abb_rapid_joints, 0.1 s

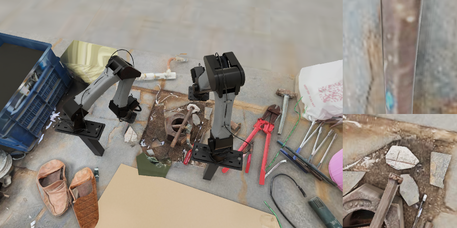R joints 25 111 41 5 6 14, 333 -178 251, 43 7 -90, 17 -99 0, 39. L joints -33 165 43 49 -14 -22, 241 203 34, 36 6 -93, -14 -98 -12, 18. Camera -349 -194 1192, 50 11 -86, 22 -98 0
T_ROB_R: MoveAbsJ [24.6,111.0,41.2,4.9,6.1,13.5], vmax, fine, tool0;
T_ROB_R: g_MoveTo 38.8;
T_ROB_L: MoveAbsJ [-33.3,165.0,42.7,48.6,-14.4,-21.9], vmax, fine, tool0;
T_ROB_L: g_MoveTo 17.8;

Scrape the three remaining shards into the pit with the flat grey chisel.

T_ROB_R: g_MoveTo 39.7;
T_ROB_L: MoveAbsJ [-38.4,164.6,47.7,41.6,-16.2,-29.7], vmax, fine, tool0;
T_ROB_L: g_MoveTo 0.0;
